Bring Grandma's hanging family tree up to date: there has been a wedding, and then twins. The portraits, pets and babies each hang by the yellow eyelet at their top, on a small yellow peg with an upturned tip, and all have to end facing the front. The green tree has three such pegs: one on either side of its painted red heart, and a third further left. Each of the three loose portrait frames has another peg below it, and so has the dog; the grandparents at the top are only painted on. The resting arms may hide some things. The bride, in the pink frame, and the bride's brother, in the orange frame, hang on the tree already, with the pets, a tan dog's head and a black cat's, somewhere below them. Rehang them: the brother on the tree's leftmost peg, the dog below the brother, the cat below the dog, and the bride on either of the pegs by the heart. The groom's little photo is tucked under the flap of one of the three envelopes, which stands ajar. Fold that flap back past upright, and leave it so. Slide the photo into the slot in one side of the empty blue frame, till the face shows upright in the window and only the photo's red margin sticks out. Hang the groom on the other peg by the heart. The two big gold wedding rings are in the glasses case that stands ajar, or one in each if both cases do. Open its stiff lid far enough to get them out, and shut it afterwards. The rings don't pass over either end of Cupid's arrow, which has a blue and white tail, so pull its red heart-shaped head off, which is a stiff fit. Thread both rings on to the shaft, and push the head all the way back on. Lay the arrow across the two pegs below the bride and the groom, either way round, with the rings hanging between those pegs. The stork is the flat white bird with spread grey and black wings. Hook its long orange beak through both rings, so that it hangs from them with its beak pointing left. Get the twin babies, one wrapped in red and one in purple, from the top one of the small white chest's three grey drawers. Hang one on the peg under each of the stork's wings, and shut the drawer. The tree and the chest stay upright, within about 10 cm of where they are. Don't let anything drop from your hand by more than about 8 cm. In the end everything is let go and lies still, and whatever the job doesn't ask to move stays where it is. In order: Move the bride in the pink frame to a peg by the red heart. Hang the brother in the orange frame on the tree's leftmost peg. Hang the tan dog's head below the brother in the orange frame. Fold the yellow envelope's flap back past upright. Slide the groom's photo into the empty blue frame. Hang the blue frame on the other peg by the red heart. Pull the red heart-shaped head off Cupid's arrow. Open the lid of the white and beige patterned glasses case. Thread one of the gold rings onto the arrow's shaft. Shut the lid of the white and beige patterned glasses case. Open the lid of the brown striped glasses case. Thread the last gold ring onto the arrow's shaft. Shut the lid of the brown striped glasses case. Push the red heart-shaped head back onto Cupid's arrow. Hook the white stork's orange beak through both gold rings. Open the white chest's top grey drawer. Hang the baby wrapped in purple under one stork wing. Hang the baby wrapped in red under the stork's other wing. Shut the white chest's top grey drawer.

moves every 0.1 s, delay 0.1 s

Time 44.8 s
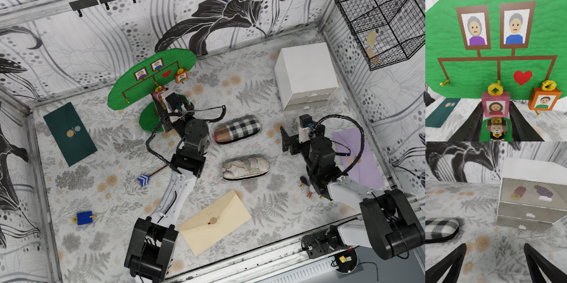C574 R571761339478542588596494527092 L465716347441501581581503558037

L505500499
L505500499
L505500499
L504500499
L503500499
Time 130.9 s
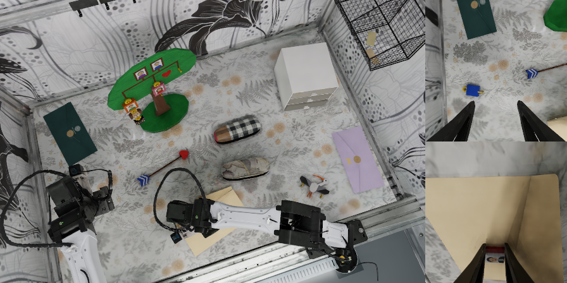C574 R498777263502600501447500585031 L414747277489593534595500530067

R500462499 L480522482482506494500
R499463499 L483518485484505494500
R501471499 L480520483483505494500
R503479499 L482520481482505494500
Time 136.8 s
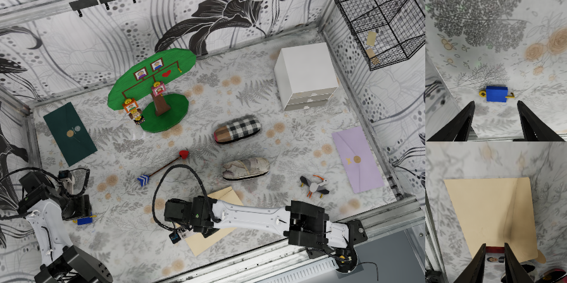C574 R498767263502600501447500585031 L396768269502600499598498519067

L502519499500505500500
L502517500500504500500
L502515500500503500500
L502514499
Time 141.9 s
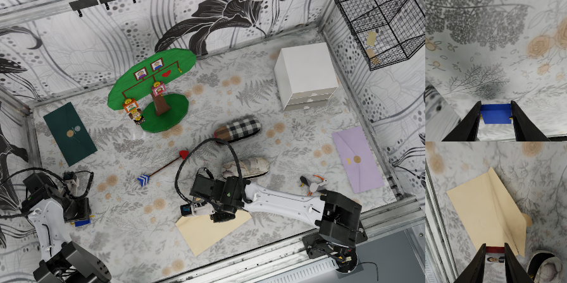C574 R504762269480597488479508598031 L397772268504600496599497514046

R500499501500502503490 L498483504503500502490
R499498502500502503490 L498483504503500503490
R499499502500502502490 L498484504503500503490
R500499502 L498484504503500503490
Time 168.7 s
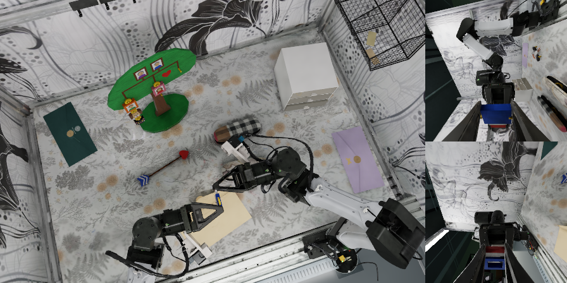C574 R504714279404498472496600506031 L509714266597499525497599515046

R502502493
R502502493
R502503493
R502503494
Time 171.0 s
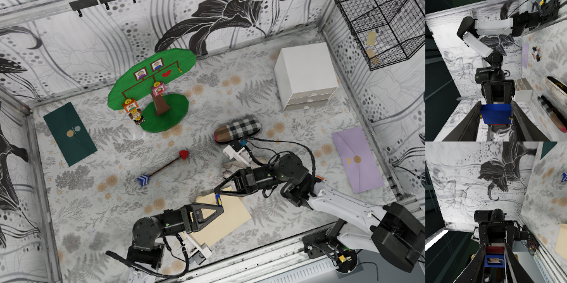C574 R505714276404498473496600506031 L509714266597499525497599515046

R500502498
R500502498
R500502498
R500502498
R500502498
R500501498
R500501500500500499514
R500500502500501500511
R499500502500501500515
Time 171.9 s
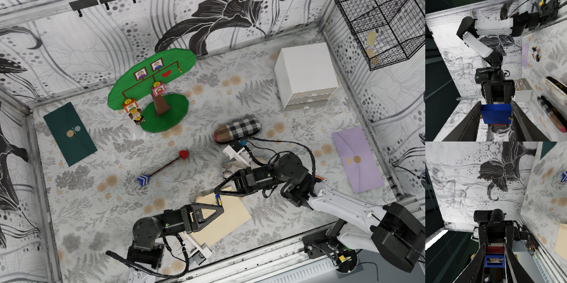C574 R505715276404499473497600506036 L509714266597499525497599515046

R499497502501502502505
R499496505501503502500
R498495507501505502500
R498495510501507502500
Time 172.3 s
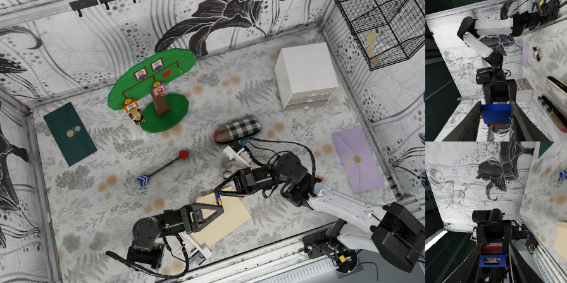C574 R505715276404500473498600505045 L509714266597499525497599516046

R497495512501508503500
R497495514501509503500
R496495515501510503500
R497494514501509503471
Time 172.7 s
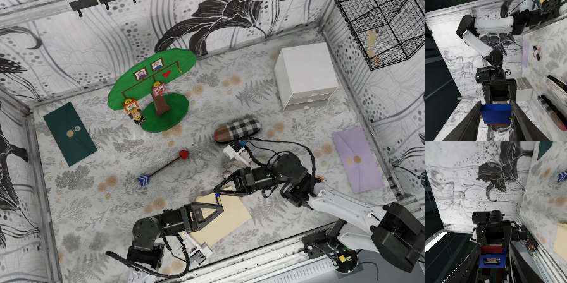C574 R504715277403500474498600506045 L509714266596499526497599515046

R497494513501508503471
R498496512501508502483 L501498498
R498497512500507501487 L501497498
R498497512500507501487 L501497498
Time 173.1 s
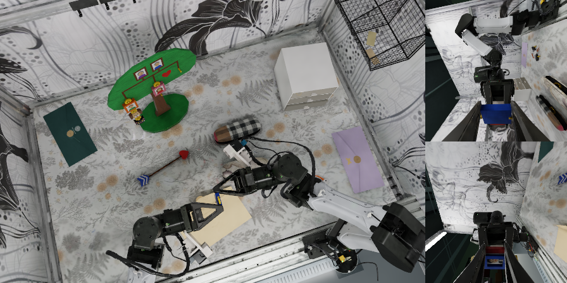C574 R504715277403499476497600506031 L509715267596500527496599514046

R498496512500507502487 L501497498
R498496511500507502490 L501497498
R498496511500507502490 L501497498
R499496510500506502490 L501497498
R499496508500505502490 L501497498
R499496507500504502490 L501497498
R500496506500503502490 L500497498
R500496505500502502490 L500497499
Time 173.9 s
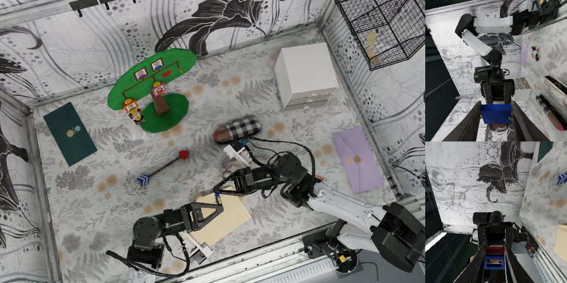C574 R504715277403499476498600506031 L509715267596500527496599514046

R500497504 L500497499
R500497503500502501490 L500498500
R500497503500501501490 L500498501
R500497503 L500498501
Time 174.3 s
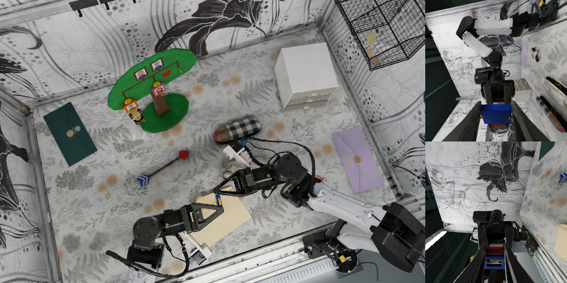C574 R504715277403499474497600507031 L509715266597500525497599514046

R500497504 L500498501
R500497504 L500498502
R500497504 L499498502
R500497504 L499498502
R500498505 L499498502
R500497505 L500498502
R500498505 L500498502
R500497505 L499498502
R500497504 L499498503
R500498505 L499498503
R500498505 L500498502
R500497505 L500498502
R500498505 L499498502
R500498505 L499498503
R500497504 L499498503
R500498505 L499498502
R500498505 L500498502
R500498505 L499498502
R500497505 L499498503
R500498505 L499498503
R500498504 L500498502
R500498504 L500498502
R500498505 L499498502
R500498505 L499498503
R500498504500502501519 L499498503
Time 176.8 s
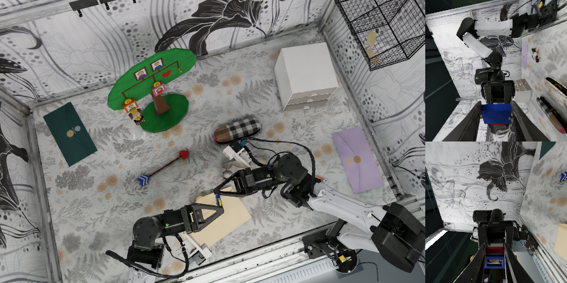C574 R504715276404499473497600507031 L509715266597500524497599514046

R500498504500502501519 L500498502
R500498505500502501514 L499498503
R499498505500503501500 L499500503
R499498505500503501500 L499500503
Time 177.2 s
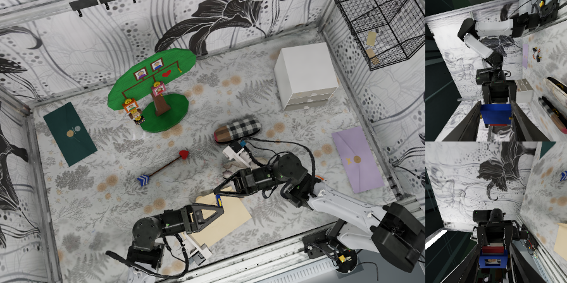C574 R505715276404499473497600507048 L509714265597499524497599516046

R499498505500503501500 L499500503
R499497508500505501500 L499500503
R498497511500506501500 L499500503
R497497513500508501500 L499500503
R497497515500509501500 L499500503
R497497516500510502500 L500500502
R497496517500511502500
R497496515500509502500
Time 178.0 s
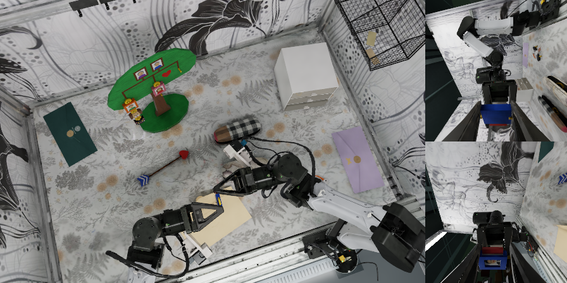C574 R504715277403499476497600507048 L509714266597499526497599516046

R498496513500508501500
R498497510500506501500
R498496509500506501500
R499497509500505501500
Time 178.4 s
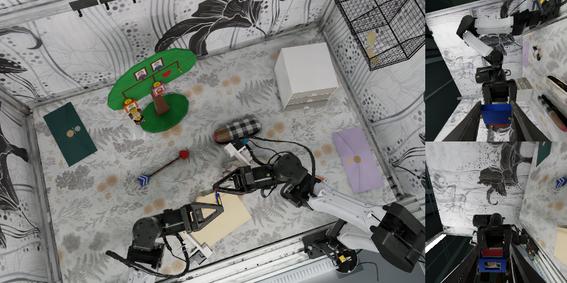C574 R504715279402499479497600507048 L509714266597499526497599516046

R499497509500505501500
R499497508500505501500
R499497508500505501500
R499497508500505501500
R499497508500505501500
R499497508500505501500
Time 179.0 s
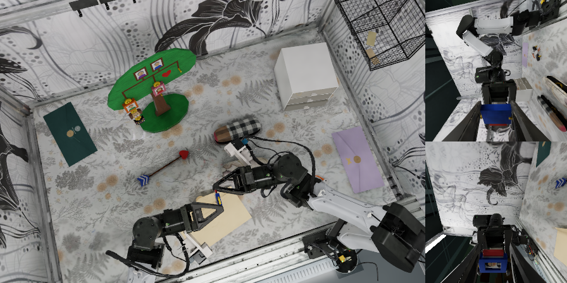C574 R504715279402499480497600507048 L509714266597499526497599515046

R499497507500504501500
R499497505500503501500
R500497503
R500497502
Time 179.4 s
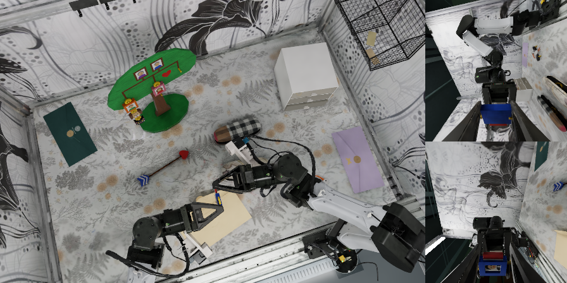C574 R503715280402499483497600507048 L509714266597499526497599515046

R500497501
R500497501
R500497501
R500497501
R500497501
R500497501
R500497501
R500497500
R500497500
R500498500
R500498500500500501470
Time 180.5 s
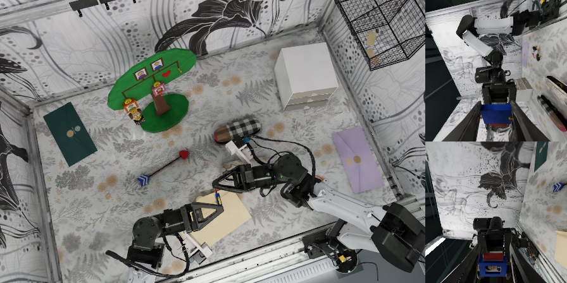C574 R503715281401499483497600506048 L509714266597499526497599515046

R500498500500500501470
R500498500500500501484
hold
hold
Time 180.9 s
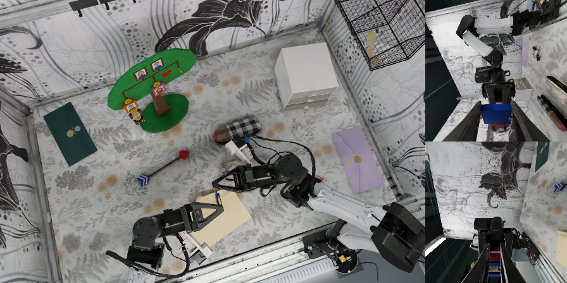C574 R503714281401498483497600506019 L509714266597499526497599515046

hold
R500500499500499500500
R501501498500498500500
R501501496
R501501495501497500500
R501502494501496499500
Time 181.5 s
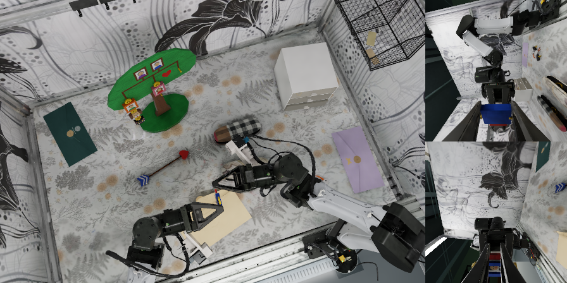C574 R503714281401497483496600507019 L509714266597499526497599515046

R502502494501496499500
R502502493500495499500
R501502493501495499500
R501502493501495499500
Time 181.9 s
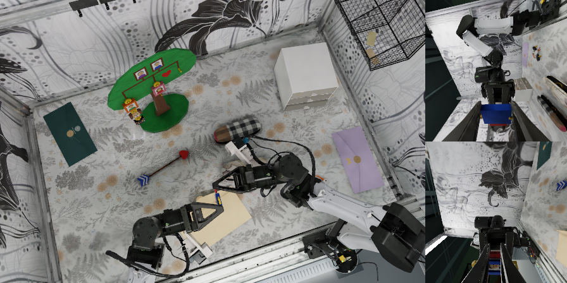C574 R504714280402497481496600507019 L509714266597499526497599515046

R501502493500495499500
R502502493501495499500
R502502492501495499500
R501502493500495499500
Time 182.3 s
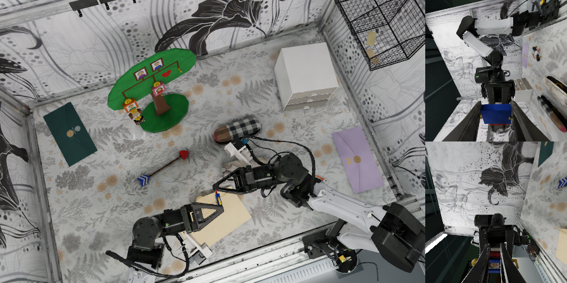C574 R504714279402497479496600507019 L509714266597499525497599515046

R501502493500496499500
R501502494501496499500
R501502494500496499500
R501502495500496499500
R501502495500496499500
R501502494500496499500
R501502494501496499500
R501502494500496499500
R501502495500496499500
R501502495500496499500
R501502494500496499500
R501502494501496499500
R501502494501496499500
R501502495500496499500
R501502494500496499500
R501502494500496499500
R501502494500496499500
R501502495500496499500
R501502495500496499500
R501502494500496499500
R501502494500496499500
R501502494501496499500
R501502495500496499500
R501502494500496499500
R502501497500498499500
R502501500500500500500
R505501503500501500500
R507501504500502500500
R515502502500501499540
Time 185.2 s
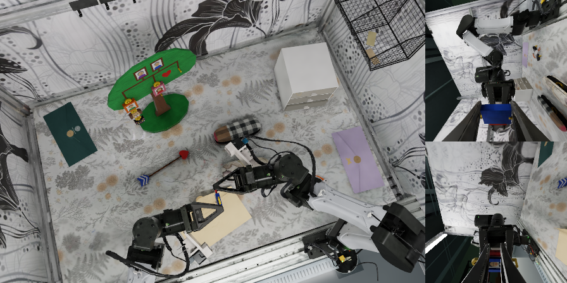C574 R504714279402497479496600507019 L509714266597499526497599515046

R520503500500500499540 L501501497
R520504499500499498536 L501501496
R516507495499497497515 L501501496
R513509494498497496508 L501501496
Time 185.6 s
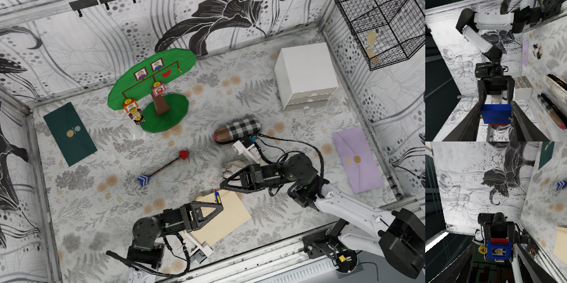C574 R509712279402496480494599508068 L508714267596499528497599515046

R511511493498497496500 L501501496
R511510494498497496500 L501501496
R510510495498497496500 L501501496
R510510495498498496500 L501501496
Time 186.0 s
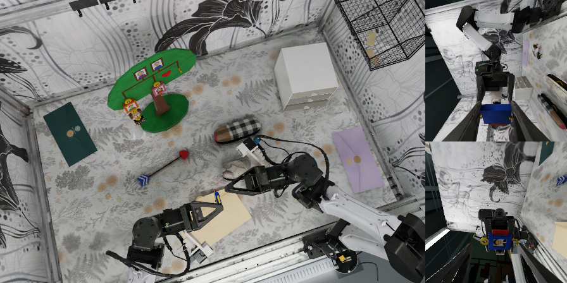C574 R512712278403497477495600508072 L508714267596499528497599515046

R509510496498498496500 L501501496
R506510497510499499500 L501501497
R504509499522500503500 L501501498
R502510500541501508500
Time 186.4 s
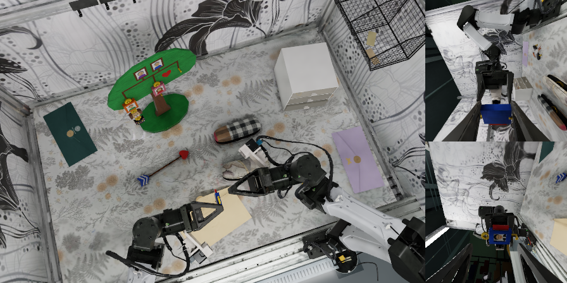C574 R514712276403498475495599512072 L509714267596499527497599515046

R502509500556502513500
R502508500568502516500
R502508500574502518500
R502507500578502519500
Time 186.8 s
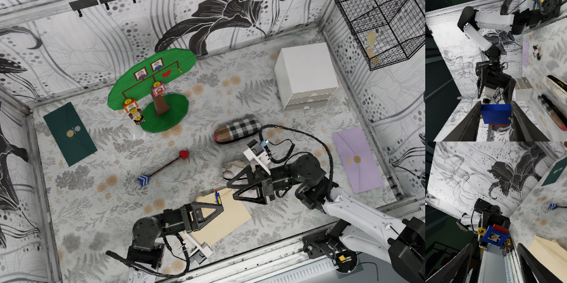C574 R514713276403498474483579558072 L509714267596499526497599515046

R502507501580502520500
R502507501580503520500
R502508501580503520500
R502508501581503520500
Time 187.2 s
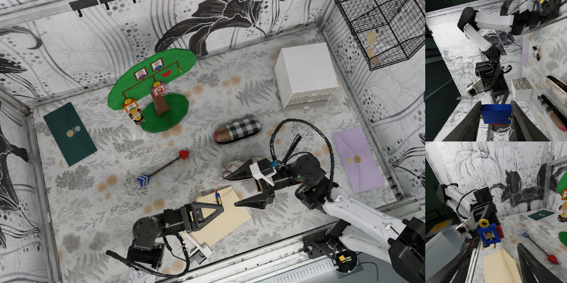C574 R514713277403498474474513596072 L509714267597499526497599515046

R502507501581503520500
R502507501581503520500
R502507501581503520500
R502508501578503519500
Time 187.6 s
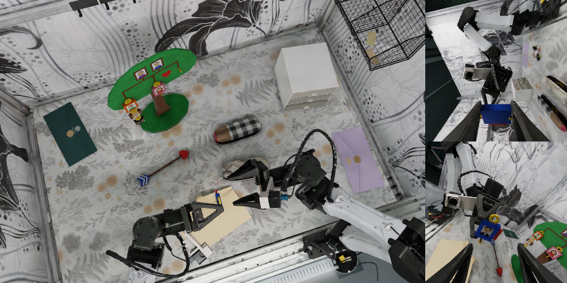C574 R514713277404498474481437575072 L509714267597499526497599515046

R501508501576502519500
R501508501554502513500
R501508501533501507500
R501509502516501502500
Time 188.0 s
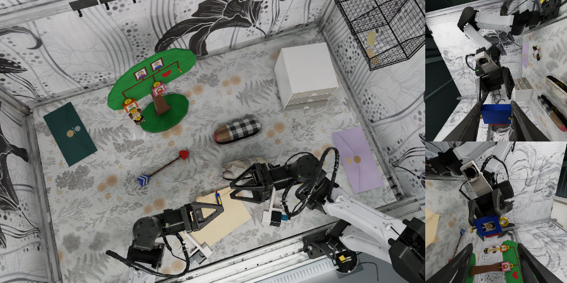C574 R514712277404498474496403524072 L509714267597499526497599515046

R501509502507501500500
R501509502
R501509502
R501509502
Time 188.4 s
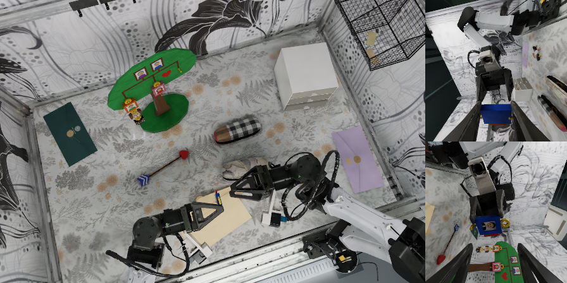C574 R514711277404498474500400509072 L509714267597499526497599515046

R501509502498501497500
R501509501498501497500
R501508501498501497500
R501508501498501497500
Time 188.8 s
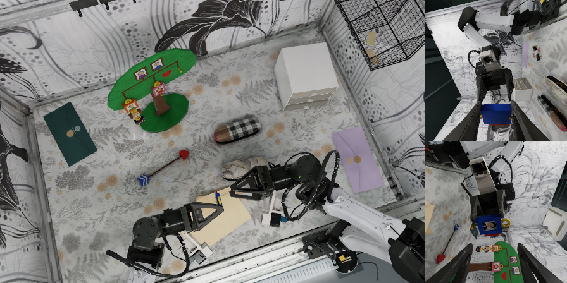C574 R514712278404498474500400508072 L509714267597499526497599515046

R501508501497500497500
R501508501497500497500
R501508501497500497500
R501508501497501497500
R501508501497501497500
R501508501497501497500
R501508501497500497500
R501508501497500497500
R501507501498500498500
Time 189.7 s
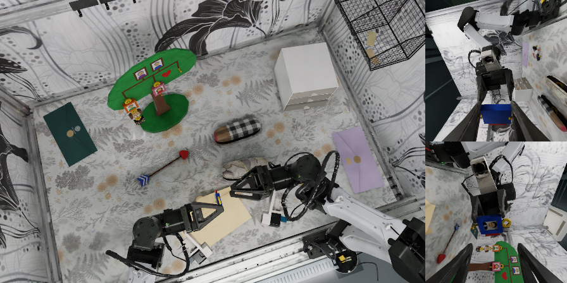C574 R514712278403498474500400508072 L509714267597499526497599515046

R501506501498500498500
R500506501498500498500
R500505501
R500505501
R500505501
R498505500501501499500
R496505500504501500500
R494505499508500501500
R493505500510501501500
